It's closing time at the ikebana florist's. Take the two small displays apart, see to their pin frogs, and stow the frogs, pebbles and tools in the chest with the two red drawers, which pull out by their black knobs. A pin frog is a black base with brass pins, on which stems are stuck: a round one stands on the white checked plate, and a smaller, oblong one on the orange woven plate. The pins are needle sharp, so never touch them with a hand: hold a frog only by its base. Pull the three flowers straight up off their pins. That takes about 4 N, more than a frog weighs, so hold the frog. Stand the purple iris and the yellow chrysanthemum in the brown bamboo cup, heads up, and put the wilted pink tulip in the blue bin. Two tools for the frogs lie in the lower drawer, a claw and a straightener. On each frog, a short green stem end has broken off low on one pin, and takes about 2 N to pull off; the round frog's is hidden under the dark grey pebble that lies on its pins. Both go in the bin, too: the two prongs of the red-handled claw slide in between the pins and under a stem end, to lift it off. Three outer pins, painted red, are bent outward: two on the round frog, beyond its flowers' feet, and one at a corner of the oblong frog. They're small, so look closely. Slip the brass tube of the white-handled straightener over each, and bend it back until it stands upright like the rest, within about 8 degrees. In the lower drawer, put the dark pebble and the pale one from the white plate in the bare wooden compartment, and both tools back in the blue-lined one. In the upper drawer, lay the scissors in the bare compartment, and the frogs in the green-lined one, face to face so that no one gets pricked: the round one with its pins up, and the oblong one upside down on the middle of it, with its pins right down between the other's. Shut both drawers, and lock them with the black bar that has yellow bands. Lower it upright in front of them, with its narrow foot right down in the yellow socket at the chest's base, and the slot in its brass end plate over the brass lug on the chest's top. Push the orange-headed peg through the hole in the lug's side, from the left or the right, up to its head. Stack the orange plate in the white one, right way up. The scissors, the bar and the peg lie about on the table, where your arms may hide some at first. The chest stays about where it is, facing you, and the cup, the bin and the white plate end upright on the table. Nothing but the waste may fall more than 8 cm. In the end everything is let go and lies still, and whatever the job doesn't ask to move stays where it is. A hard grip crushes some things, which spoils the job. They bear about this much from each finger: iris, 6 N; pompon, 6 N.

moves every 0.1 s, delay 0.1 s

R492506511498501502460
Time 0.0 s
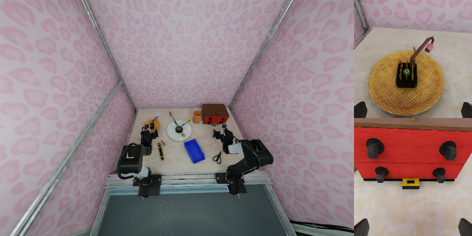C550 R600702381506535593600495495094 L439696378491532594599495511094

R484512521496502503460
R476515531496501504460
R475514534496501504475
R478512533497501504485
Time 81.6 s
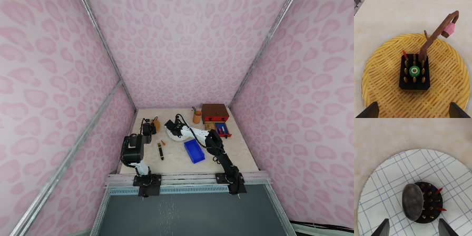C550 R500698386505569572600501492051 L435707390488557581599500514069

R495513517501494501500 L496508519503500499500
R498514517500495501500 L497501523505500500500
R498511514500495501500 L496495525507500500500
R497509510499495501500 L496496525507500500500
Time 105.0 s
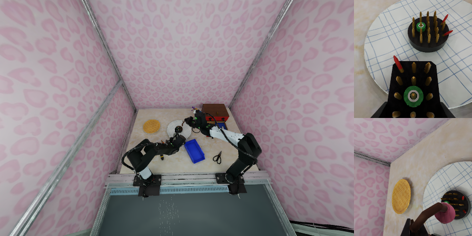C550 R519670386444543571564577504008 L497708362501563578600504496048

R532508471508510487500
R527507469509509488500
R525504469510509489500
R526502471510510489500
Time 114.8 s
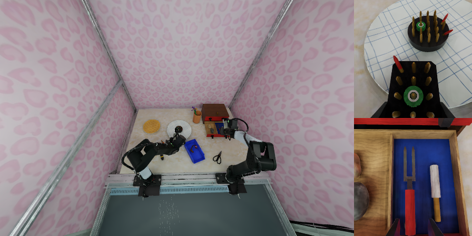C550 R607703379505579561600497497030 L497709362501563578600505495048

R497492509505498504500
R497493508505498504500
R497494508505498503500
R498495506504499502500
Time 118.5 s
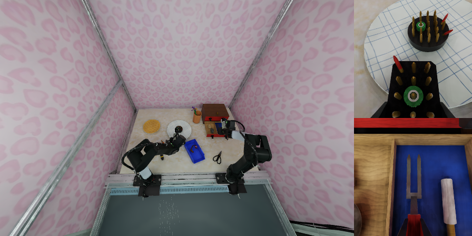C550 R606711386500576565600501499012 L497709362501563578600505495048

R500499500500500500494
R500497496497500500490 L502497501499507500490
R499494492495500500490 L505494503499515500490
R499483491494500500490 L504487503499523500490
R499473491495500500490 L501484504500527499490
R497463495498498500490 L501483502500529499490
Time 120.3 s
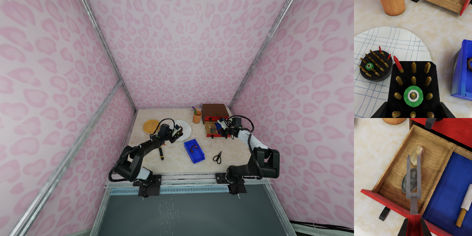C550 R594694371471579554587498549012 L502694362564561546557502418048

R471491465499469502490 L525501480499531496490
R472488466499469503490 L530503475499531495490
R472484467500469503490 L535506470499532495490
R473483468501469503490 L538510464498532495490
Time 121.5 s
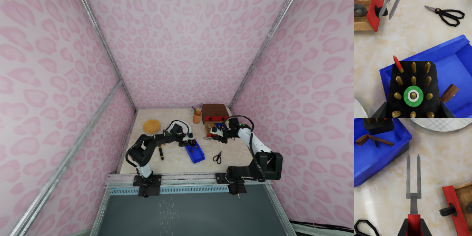C550 R576688349445582518527496596012 L528700346580561500498503400048

R476490481497483505490 L507498496496503496490
R475492486497487505490 L506499496496503496490
R480494488496491505490 L506499496496503496490
R483496489496495505490 L505499495496503496490
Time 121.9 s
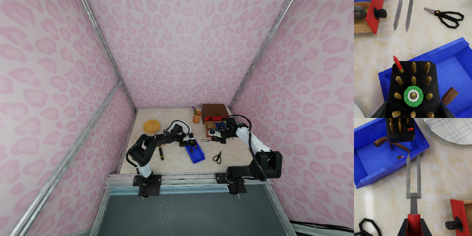C550 R571687346443582511512496599012 L529699346580560500498502400048

R485496491496497505490 L504498495497503497490
R485497491496497505490 L503497497498502497490
R486498491496498505490 L502498498
R486500491495499505490
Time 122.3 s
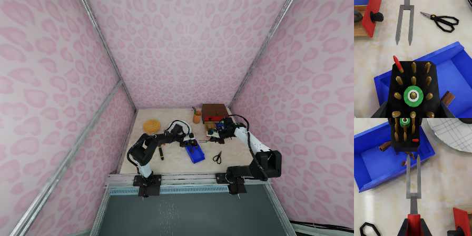C550 R567687346443582508508495600012 L531699345582557496496500400048

R486501490495499505490
R488501490494499504490 L499502500
R492501490494500504490 L499502500
R494500491495500504490 L499502500
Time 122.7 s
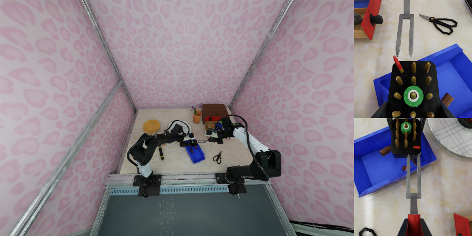C550 R565688345442581508507495600012 L531699345582557496495499400048

R496500491495500504490
R496500490495500504490
R496500489494499504490
R496500490495499504490
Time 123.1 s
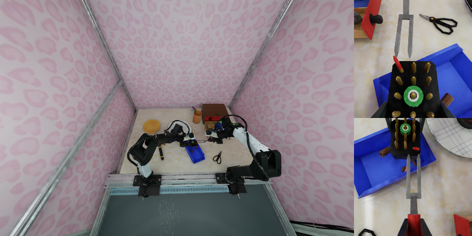C550 R564688345442581508507495600012 L531699345582557496495499400048

R497499492496499503490
R498500494497500502490
R499500496
R500500498
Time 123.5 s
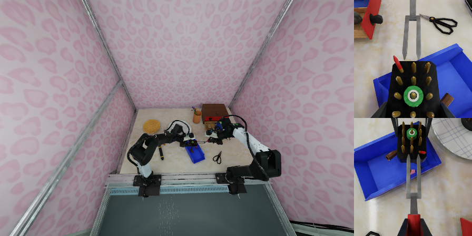C550 R563688343440579505507499600012 L531699345582557496495499400048

hold
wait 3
R499501502
R498503503
R497505503
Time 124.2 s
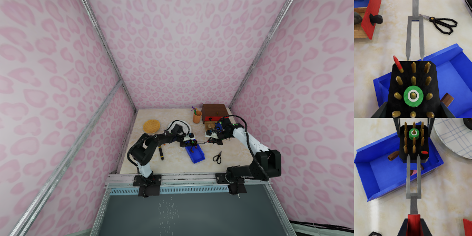C550 R563688343439579504507500600012 L531699345582557496495499400048

R496506503
R496507503501501499490
R496507504
R495505504
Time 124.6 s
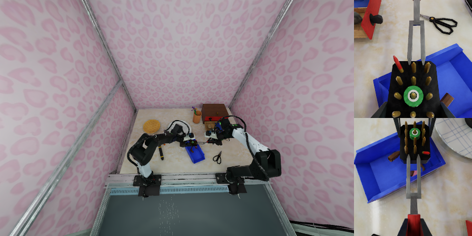C550 R562689342439579503508501600012 L531699345582557496495499400048

R494503505
R493502506502501499490
R492502507
R490502506
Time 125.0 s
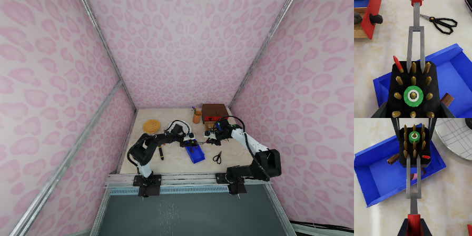C550 R560689343439579504508501600012 L531699345582557496495499400048

R488503506501502499490
R486503506
R485503506
R485504504501500498490
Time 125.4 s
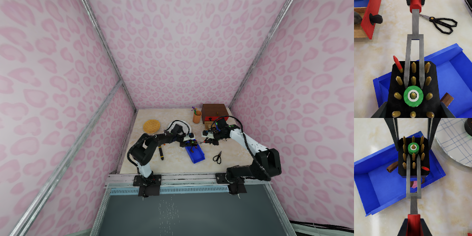C550 R556689343438578504509501600012 L531699345582557496495499400048

R484503503501499498490
R487502503 L502498501
R492500503 L502497502
R497500503 L502497502
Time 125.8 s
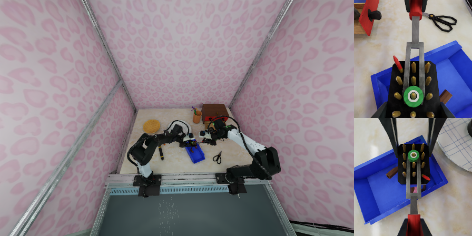C550 R552690343439579504508502600012 L530700344582558495496498400048

R498500503 L502497502
R496496502502499502490 L502497502
R495492502502499505490 L502497502
R494488501502498508490 L501498502
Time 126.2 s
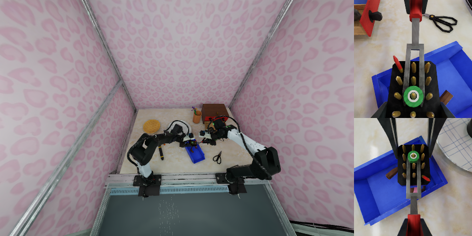C550 R552690343439579504509501600012 L530700345582557495496498400048

R494485500502498510490 L501498501
R496482501502499511490
R497480501503499513490
R495481500503498512490
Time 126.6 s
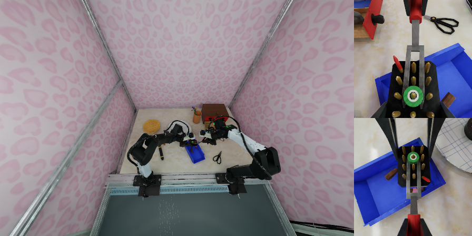C550 R553689344437578505510502599012 L531699346583556497496500400048

R494482499503497510490 L498502498
R493483499504497508490 L497504497498500503490
R493483499504497508490 L497504497498500503490
R493483499504497508490 L497504497498500503490
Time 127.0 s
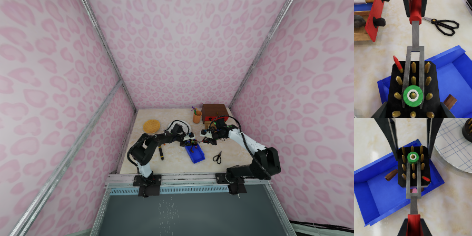C550 R553689344435576505511503599012 L531698346583556497495501400048

R493483499504497508490 L497504498
R493485500504497507490 L498503499
R495489500503498506490 L498502500
R500497503 L501498501
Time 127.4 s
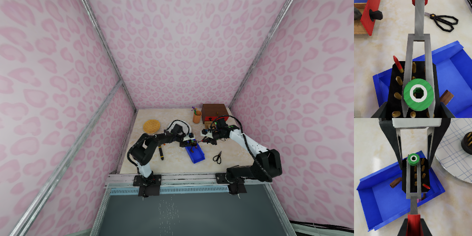C550 R551685343429571504507502600012 L530700345581559496496498400048

R503503505501501498490 L502496501501501497490
R504504506501502496490 L503496501501501497490
R503504505501502496490 L503496500501501497490
R503505505501502496490 L503496500501501497490
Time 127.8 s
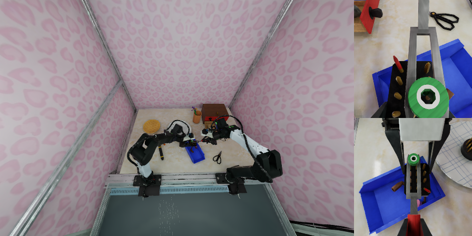C550 R550684343427569504506501600012 L530700345581559496497498400048

R503505504500502496490 L503497500
R503505503500501497490 L502497500
R502504502 L501498498
R501503501 L500499498
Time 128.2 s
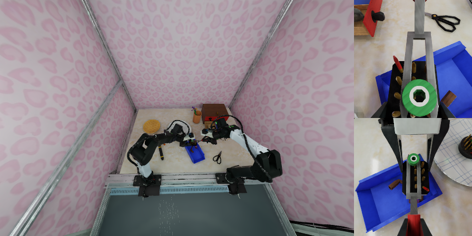C550 R551684344429570505507500600012 L530699346582558497496500400048

L500500497
L500501498
L499502498
L499502499
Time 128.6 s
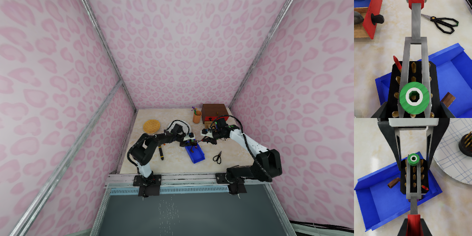C550 R551685344430571505508500600012 L531699345582557496495500400048

L499502499
L499502498
L499502499
hold
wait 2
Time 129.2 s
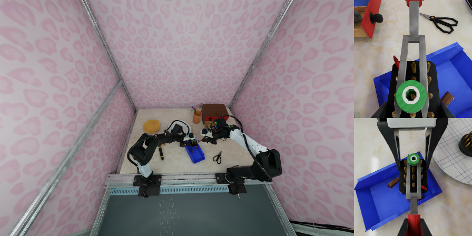C550 R551685344430571505508500600012 L530699345582557496495499400048

L487501498500501501490
L474502497500503501490
R508501489498501493490 L462502500500502501490
R517502478496501487490 L457497504500500500490
R520504477496503482490 L457493507501498500490
R519503479497503481490 L458493508500497499490
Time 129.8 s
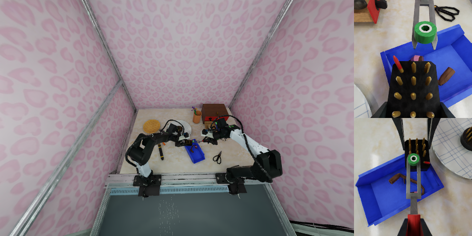C550 R554685342434575505509501600012 L519701348582558497498498400048

R514505484498503483490 L466495505500498500490
R511508489498503483490 L466497506499497500490
R508510492498503482490 L465496507499497500490
R506509495498503482490 L460495510499495499490
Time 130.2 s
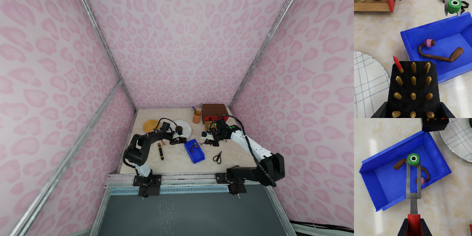C550 R556686339446584505510500599012 L508701353582558503504500400048

R506508497498503485490 L470494506499497499490
R506511496497504485490 L473493507499497499490
R505513494497503483490 L472492510499497499490
R503513494496502482490 L467491516500495499490
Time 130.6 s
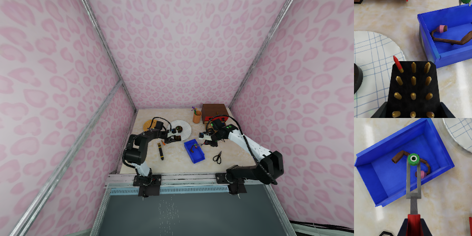C550 R556688338458590505511499599012 L496701357581558509512499401048

R505510496497502485490 L472492515500495499490
R506507496497503484490 L473496514499495499490
R506505494497502483490 L472500513497494498490
R503504493497501482490 L466500518496492498490
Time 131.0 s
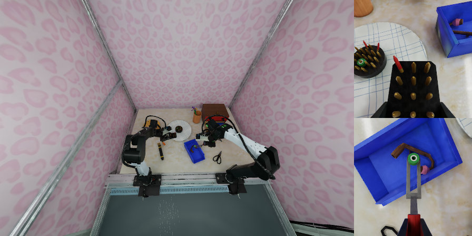C550 R554690338470595503511500599012 L486700364580558518520502402048

R506504493497502484490 L472499516497493498490
R507503493497502483490 L473499515498494498490
R507501494497502482490 L473500515497493498490
R504499494497501481490 L467501519497491498490
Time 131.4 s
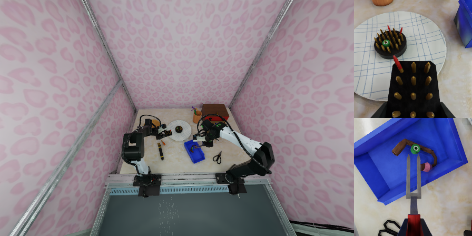C550 R552690337482598502511500599012 L476700370577558526530502405048

R507500494498501484490 L472500516497493498490
R504500495498500486490 L473500516497493498490
R500500496498499487490 L471501517498492498490
R493499498499497487490 L466503520498490498490
